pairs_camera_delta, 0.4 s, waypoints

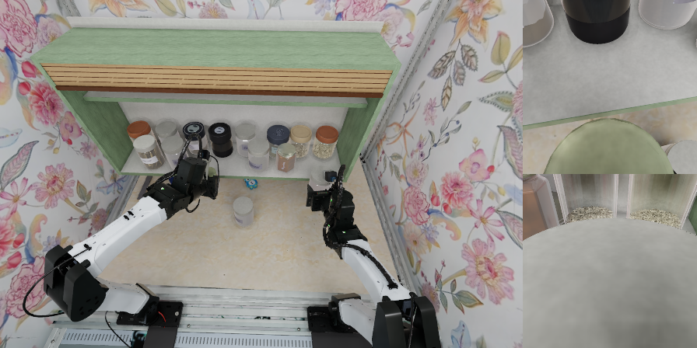R 208 46 829, -9 -56 82, 100 -8 6, 78. L -183 18 819, 15 -21 96, 98 16 -12, 58. Camera 891, 0 -63 -78

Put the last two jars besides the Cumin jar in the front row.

R: position x=-1 y=-22 z=-24 rotation rx=+5.5 ry=-0.7 rz=+0.6 grip=-41 | L: position x=-1 y=-12 z=-6 rotation rx=+2.5 ry=+0.2 rz=-1.4 grip=-41
